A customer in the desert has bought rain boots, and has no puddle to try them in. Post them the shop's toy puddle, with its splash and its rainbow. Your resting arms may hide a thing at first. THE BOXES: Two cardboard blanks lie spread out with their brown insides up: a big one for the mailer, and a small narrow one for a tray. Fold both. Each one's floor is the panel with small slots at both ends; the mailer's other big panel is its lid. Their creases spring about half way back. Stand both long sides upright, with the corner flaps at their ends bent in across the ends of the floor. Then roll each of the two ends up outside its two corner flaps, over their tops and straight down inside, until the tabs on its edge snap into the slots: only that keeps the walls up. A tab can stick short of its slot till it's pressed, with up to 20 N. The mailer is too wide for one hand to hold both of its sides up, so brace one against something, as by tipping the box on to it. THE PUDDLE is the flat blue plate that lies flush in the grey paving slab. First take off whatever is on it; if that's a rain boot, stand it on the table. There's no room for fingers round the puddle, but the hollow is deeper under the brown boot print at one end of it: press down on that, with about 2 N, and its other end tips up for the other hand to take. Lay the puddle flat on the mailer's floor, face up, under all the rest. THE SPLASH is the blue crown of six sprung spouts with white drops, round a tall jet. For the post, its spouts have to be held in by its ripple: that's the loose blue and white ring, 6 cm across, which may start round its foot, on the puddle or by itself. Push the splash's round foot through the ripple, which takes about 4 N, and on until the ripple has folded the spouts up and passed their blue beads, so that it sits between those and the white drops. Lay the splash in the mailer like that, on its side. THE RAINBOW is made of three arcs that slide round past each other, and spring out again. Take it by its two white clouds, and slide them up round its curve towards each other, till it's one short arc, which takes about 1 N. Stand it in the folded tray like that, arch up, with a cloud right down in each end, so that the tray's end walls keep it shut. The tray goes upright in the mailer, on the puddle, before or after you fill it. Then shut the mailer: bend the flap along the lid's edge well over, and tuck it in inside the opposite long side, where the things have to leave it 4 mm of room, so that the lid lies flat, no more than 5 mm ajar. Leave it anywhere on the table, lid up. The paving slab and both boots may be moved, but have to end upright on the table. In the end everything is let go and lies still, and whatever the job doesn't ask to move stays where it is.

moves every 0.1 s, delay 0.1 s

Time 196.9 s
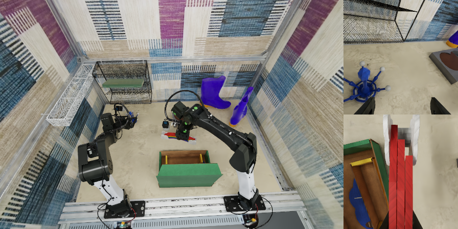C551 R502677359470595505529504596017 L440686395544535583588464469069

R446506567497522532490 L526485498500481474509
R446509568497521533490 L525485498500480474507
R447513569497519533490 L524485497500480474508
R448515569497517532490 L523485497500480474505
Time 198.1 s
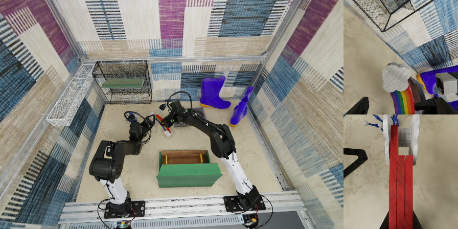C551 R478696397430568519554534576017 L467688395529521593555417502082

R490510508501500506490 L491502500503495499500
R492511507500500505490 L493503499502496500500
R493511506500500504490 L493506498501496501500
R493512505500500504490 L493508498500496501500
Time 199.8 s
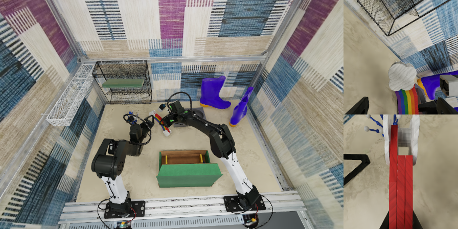C551 R477695398427566520553535577017 L465688395525517595555416501082

R495512505 L500503500
R495512505 L500503500
R495512505 L500502500
R495512505 L500502500
R495512504 L500502500
R495512504 L500502500
R498505502 L500502512498501499500
R500498500500500500490 L501501524497501497500
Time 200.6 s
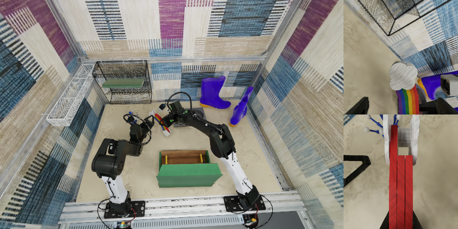C551 R477695398427566521553535577017 L465689395525518595555416501082

L501500533497501495500
L501500535496502494500
L503503528496502495500
L506506523495503497500
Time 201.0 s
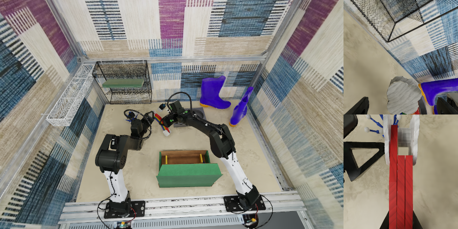C551 R477695398427566521553535577017 L465688405525517595552414502082

L508507519496502498500
L510505518497502498500
L508503513498502499500
L505501508
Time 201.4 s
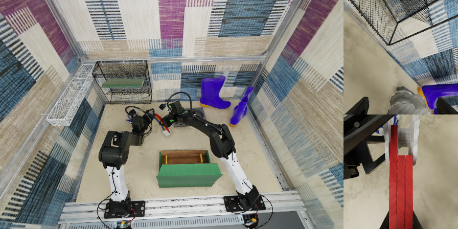C551 R477695398427566521553535577017 L465690411526519595550414504082

L505500502
L506500499
L506499499499501499460
L506499499499501499460
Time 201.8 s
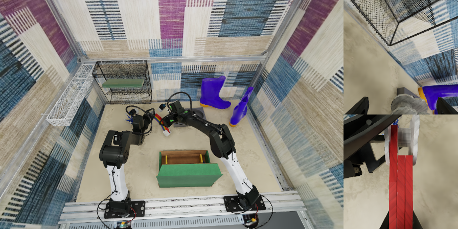C551 R477695398428566520554535577017 L465691411526520595550414504064

L506500499499502499460
R499498502 L502506499496501500473
R499498502 L501506499496501500474
R499498502 L502506499496501500474
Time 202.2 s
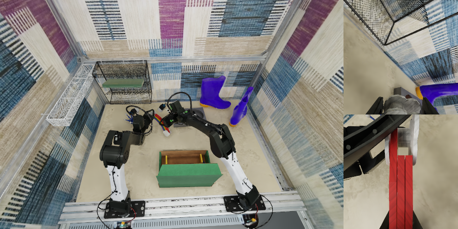C551 R478695397428566520554536576017 L467689412527517595550413502046

R499498502 L502505499496501500490
R499498502 L502505499497501500490
R499498502 L501506499497500500490
R499498502 L501505499497501500490
R499498502 L502505499496501500490
R499498502 L501505499497501500490
R499498502 L502505499497501500490
R499498502 L501505499497500500490
R499498502 L502506499496501500490
R499498502 L501505499497501500490
R499498502 L501505499497501500490
R499498502 L502505499497501500490
R499498502 L502506499497501500490
R499498502 L502505499497500500490
R499498501501500501514 L502505499497500500490
R499498501501500501514 L501505499497501500490
R499498501501500501512 L501505499497501500490
L502505499497501500490
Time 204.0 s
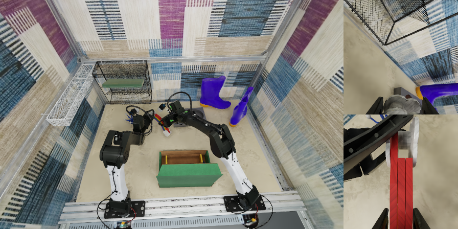C551 R477695398427565521554535577030 L467689412527517595549413502046

L502505499497501500490
R500502499 L502505499497501500490
R502502498499499499500 L503508497
R504501498498499498500 L505512495498500500490
R506501497497499497500 L506516494
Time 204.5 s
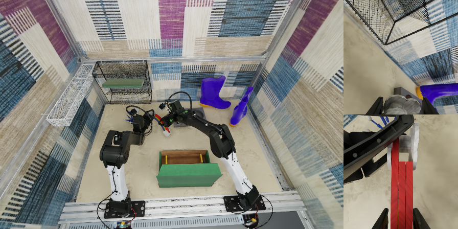C551 R477694398427565521553535577030 L467690411527518595549413503046

R507502496497499496500 L507520492
R508509493496498495500 L507521492501501500490
R510515491496498494500 L505520493
R508514492497498495500 L504516494
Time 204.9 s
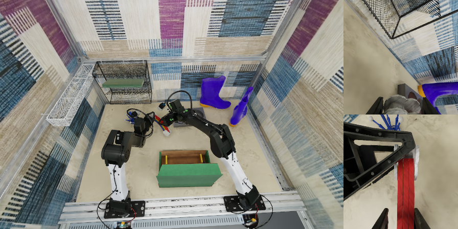C551 R478693397428567519553535577030 L467693410527516595547412502046

R507512494497498496500 L504516495499501503490
R506511495497499497500 L504517495498501504490
R506511495497499497500 L504517496497501505490
R506510496498499497500 L504517496496501505490
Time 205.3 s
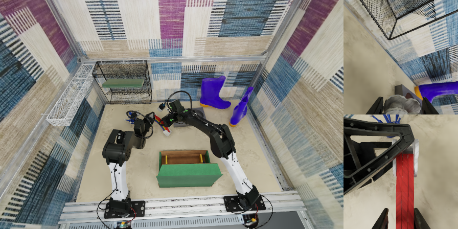C551 R478694397428567519553535577030 L467693409527513595546411499046

R506510496498499497500 L504518496496501505490
R506510496498499497500 L504518496496501505490
R506510496498499497500 L504518496496501505490
R506510496497499497500 L504518496496501505490
R505510496497500498500 L504518496496501505490
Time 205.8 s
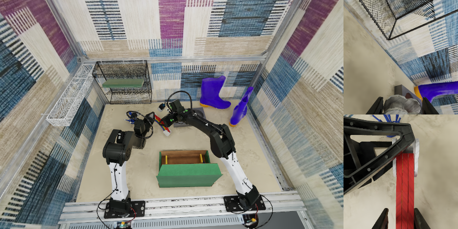C551 R478694397429568518553535577030 L468693409527512596546411499046

R505509496498500498500 L503518496496501505490
R504509496 L503518496495500505490
R504507497 L502518496495500505490
R503504498 L502518496495501505490
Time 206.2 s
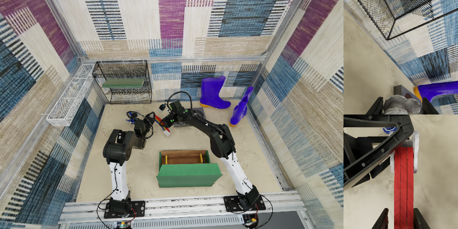C551 R479696396429569517553535577030 L468693409526511596546411498046

R503503498 L502518496495501504490
R503503498 L502518496494501504490
R503503499 L502518496494501504490
R502502499 L502518496494501504490
R502502499 L502518496494501504490
R502502499 L502518496494501504490
R502502499 L502518496494501504490
R502502499 L502518496494501504490
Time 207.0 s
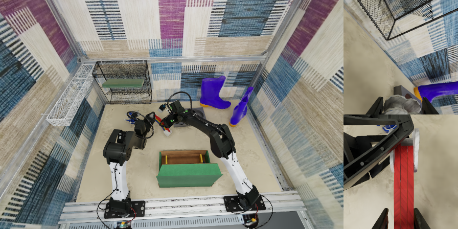C551 R479696396429569517553535577030 L468693409526511596546411498046

R502502499 L502518496494502504490
R502502499 L501516496495502504490
R502502499 L501516496495502504490
R502502499 L501516497495501504490
R502502499 L501516497495501504490
R502502499 L501516497495501504490
R502501499 L501516497495502504490
R502501499 L501516496495502504490
R502501499 L501516497495501504490
R502501499 L501516497495501504490
L501516497495502504490
L501516497495502504490
L501516497495502504490
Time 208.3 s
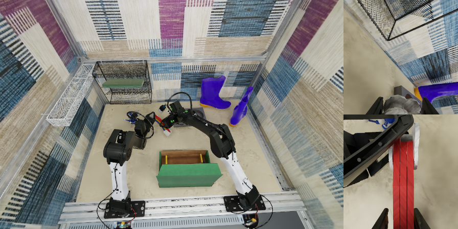C551 R479697396430569517553536577030 L468693409525511596546411498046

R501498500 L501516497495502504490
R501496501 L501516497495502504490
R500496501 L501516496495502504490
R500496501 L501516497495502504490
R500495503 L501516497495502504490
R499495505 L501516497495502504490
R499495505500500501470 L501516497495502504490
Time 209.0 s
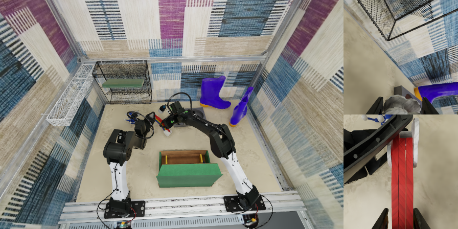C551 R479698396430570516553536577030 L468693409525511596546411498046

R499495504500500501470 L501516496495502504490
R498498502499500501483 L501516497495502503490
R498498502499500501483 L501516497495502503490
R498498502499500501483 L501515497495502503490
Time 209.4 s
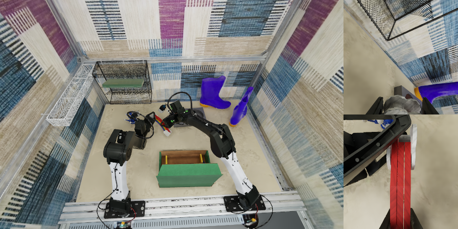C551 R479697396430570517554535577018 L468693409525511596546411498046

R498498502 L501515497495502503490
R498498502 L501516497495502503490
R498498502 L501495499497501501519
R498497502 L500474502500500499519
R498497502 L500473502500500498535
R496495504 L500463504504499494520
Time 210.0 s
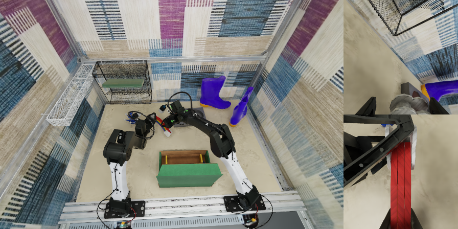C551 R480698396431571515554536576017 L468697409525519595552414503068

R495495505502500503490 L499459506508499492511
R494495504503500503490 L499453507511498491500
R494494505503500503490 L499452507511498490500
R494494505503500503490 L499451508511498490500
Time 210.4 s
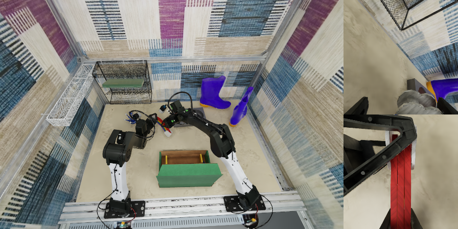C551 R481698396432572515555536575017 L468700408525524594554416507083

R494494505503500503490 L493446491511498490500
R494494505504500503490 L487440474511498490500
R494494506504500503490 L484427466512498489500
R495494508504501502490 L483414471514498489500
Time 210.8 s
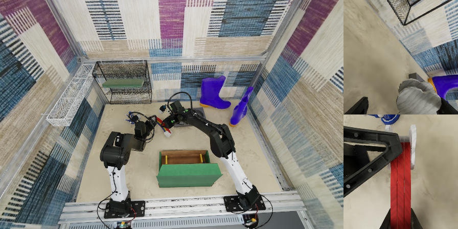C551 R480697395431571514553537576017 L467699398526529592555417511083

R498467505504501501490 L478404490517501494500
R500442501 L470399502519504501500
R511445478502496492490 L461418509519509511500
R522461456502493485490 L457435512518514519500
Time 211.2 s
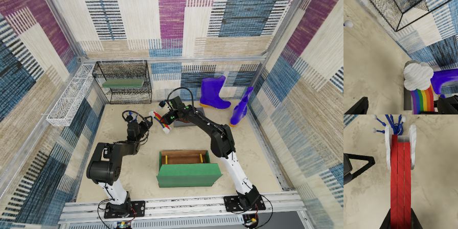C551 R479685397429568517552535578017 L461688393527529592560420507083

R536485436500489476490 L457448513519518524500
R540488428502486473490 L458453512519520527500
R540487429504482473490 L461453513520522529485
R543490431505481472490 L461456513519522531485
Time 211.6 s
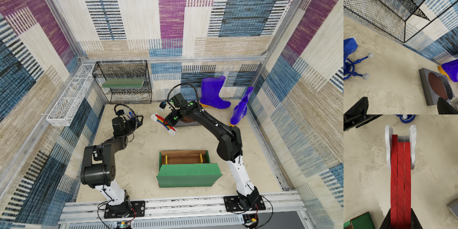C551 R486677381440579511549526583017 L445687394533535588579439494080

R547498432505479471490 L459458512519522532480
R550505430504478469490 L457459511519522533488
R551510430504476469490 L455468511518521533486
R551512431504474469490 L454476511517521534492
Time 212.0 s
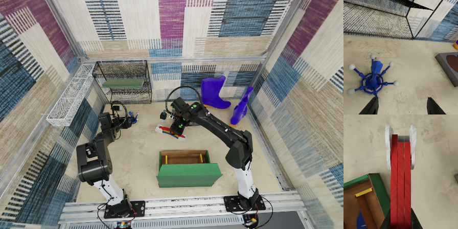C551 R498675357462592503533510594017 L428688396540543581591473469055

R552516433504473470490 L466484509515516525495
R552519435503473471490 L478489507514511517500
R541523454503479477490 L490485508513506509500
R529524473503486483490 L493478512514503505500
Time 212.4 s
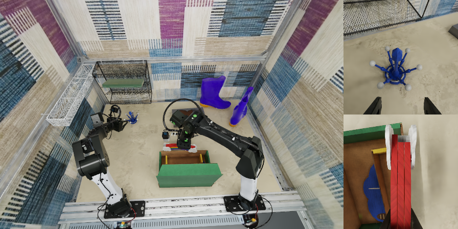C551 R507680338482598499512503599017 L420695395543551575589492455051

R521526488503492488490 L494470513514500502500
R519527494502495492490 L492465514514498500500
R515518495502496494490 L491461515514497499500
R511508496502496496490 L491458517514497499500
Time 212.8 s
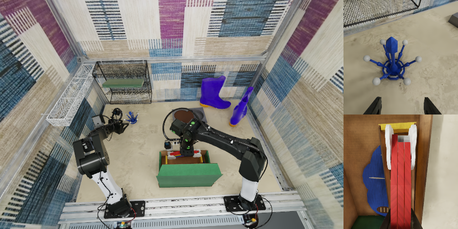C551 R512689334492600498504502600017 L421699393544553573587495451051

R508500498503497498490 L491459516514497498500
R509499497503498497490 L491459516513497498500
R510499496502498497490 L491459516513497498500
R511500495501498496490 L491459516513497498500
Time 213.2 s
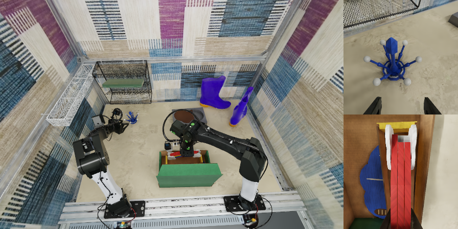C551 R512689334491600500502501600017 L421699393543552573587496451051

R512500494501498496490 L491459516513496498500
R512501494501498496490 L491459516513496497500
R512501494501499496490 L491459516513496497500
R512501494501499495490 L491459516513496497500
R512501494501499495490 L491459516513496497500
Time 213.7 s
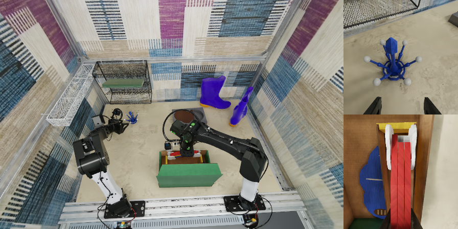C551 R512689334491600500502500600017 L421699393543552573587497451051

R512500494500499495490 L491459516513496497500
R512500494500499496490 L491461515512497498500
R511500494500499496490 L492462514511497498500
R511501494500499496490 L492462514511496498500
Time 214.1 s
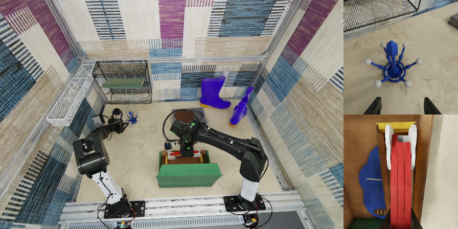C551 R512689334491600500502500600017 L421698394544551574587497450051

R511500494500499496490 L492463514511496498500
R511500494500499496490 L492463514511496498500
R511500494500499496490 L491463514511496498500
R511500494500499496490 L491463514511496498500
R511500494500499496490 L491463514511496498500
R511501494500499496490 L491463514511496498500
R509501494500499496490 L491463514511496498500
R506501496500499497490 L493464513510497498500
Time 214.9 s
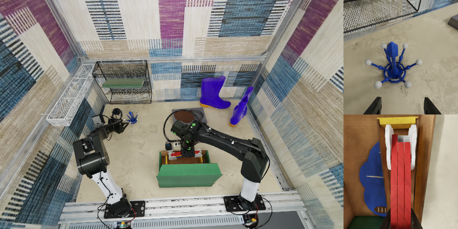C551 R513689334493600500502500600017 L421698395544550575587497451051

R503501497 L493467512509497499500
R503501497 L494471510508498500500
R502501497 L494477508507498500500
R502501497 L495480506506498500500
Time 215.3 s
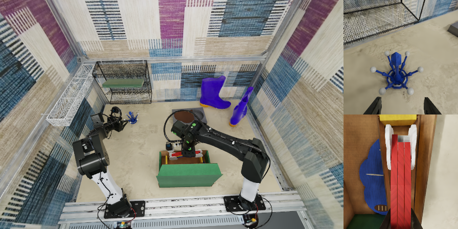C551 R514689334494600500502500600017 L420694396544547577587498451051

R502501497 L495481506505498500500
R502501497 L495482506505498500500
R502501497 L495482505505498500500
R502501497 L495482505505498500500
R501501498 L495482505505498500500
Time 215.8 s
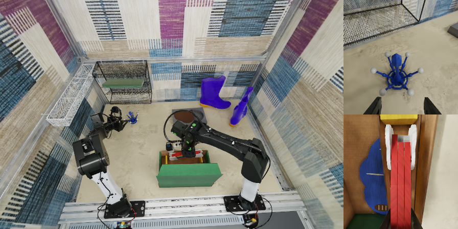C551 R514689333494600500502500600017 L420694396544546577587498451051

L494482505505498500500
L495482505505498500500
L494482505505498500500
L495482505505498500500
L495482505505498500500
L495482505505498501500
R500509501500499501490 L495482505505498501500
R499518502499499502490 L495482505505498501500
R499524503 L495482505505498501500
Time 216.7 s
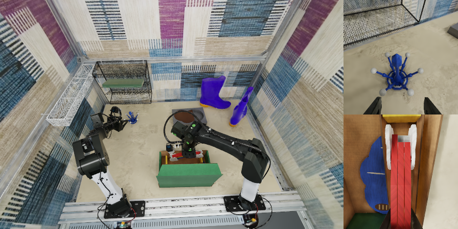C551 R516692332496600499500501600017 L420694397544546577587498451051

R495524505 L495482505505498501500
R490522506500500504490 L495484505504498501500
R487521505500501504490 L495489504503498500500
R481513505500501503490 L496495503
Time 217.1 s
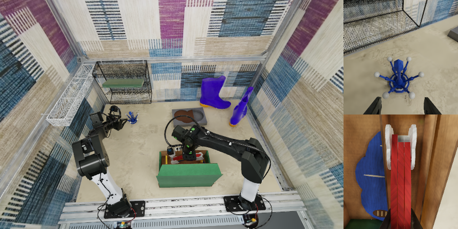C551 R515697332495600500499500600017 L420690398543543579588500452051

R477509505 L498499502
R480508505498501506490
R484507506498502511490
R492511505498502515490
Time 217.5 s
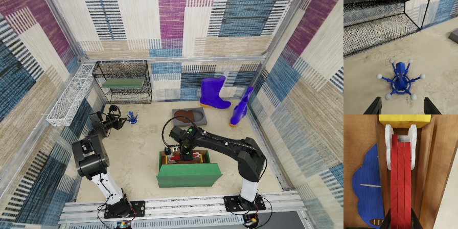C551 R512699332493600500498500600017 L419689398543543580588500453051

R495514504498502518490
R492506506500501516490
R488504506501500515490
R486505506501500512490
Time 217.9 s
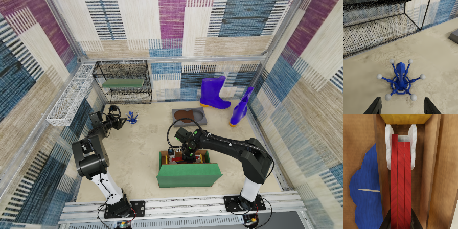C551 R514703332482598498500502600017 L419689398543543580588500453051

R488506504500500511490
R489507503500500510490
R492508502499500510490
R493509502499500509490
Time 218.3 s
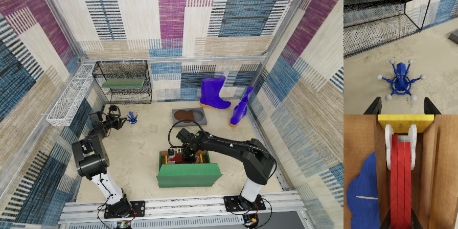C551 R512704332475597499500501600017 L419689398543543580588500453051

R493508502499500507490
R494506502499500504490
R494506503499500503490
R495506503499500503490
